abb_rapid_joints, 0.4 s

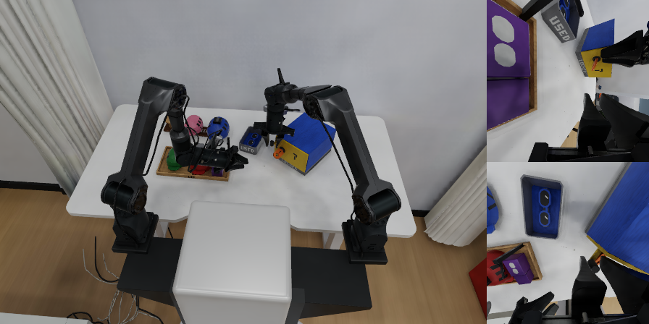R joints 28 142 -104 0 56 42, 407 -74 104, -1 1 -100, -21 -98 -1, 29. L joints -18 140 -45 50 -61 -79, 313 31 97, 29 -83 -48, -2 -50 86, 22. Camera -478 -11 983, 67 3 -74, 5 -100 0
T_ROB_R: MoveAbsJ [28.1,142.3,-104.4,0.1,56.2,42.1], vmax, fine, tool0;
T_ROB_R: g_MoveTo 29.1;
T_ROB_L: MoveAbsJ [-18.2,140.0,-45.4,50.1,-60.6,-78.7], vmax, fine, tool0;
T_ROB_L: g_MoveTo 22.1;

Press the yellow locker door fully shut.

T_ROB_R: MoveAbsJ [28.2,141.6,-104.6,-0.2,56.5,42.1], vmax, fine, tool0;
T_ROB_R: g_MoveTo 29.7;
T_ROB_L: g_MoveTo 21.5;
